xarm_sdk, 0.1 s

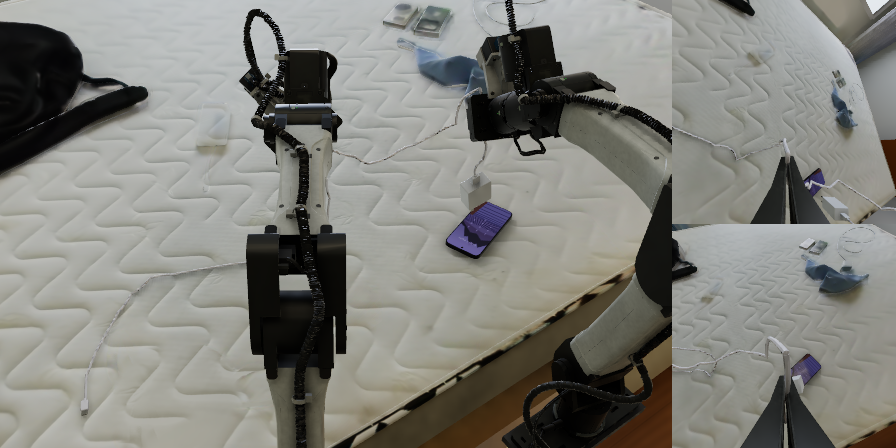R 377 -330 274, 74 -25 -63, -34 -94 -3, 2. L 510 -76 269, 73 -35 -58, 2 -84 54, 3. Camera -226 331 851, 62 -40 -68, -54 -84 0
right.set_servo_cartesian([377.3, -329.7, 273.5, -177.4, -50.8, -21.8])
right.set_gripper_position(19)
left.set_servo_cartesian([510.0, -76.3, 269.0, 137.3, -37.4, 30.9])
left.set_gripper_position(25)

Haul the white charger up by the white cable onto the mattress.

right.set_servo_cartesian([427.9, -376.5, 277.9, -178.1, -53.3, -21.6])
right.set_gripper_position(0)
left.set_servo_cartesian([508.5, -94.6, 218.4, 139.2, -26.1, 34.2])
left.set_gripper_position(0)
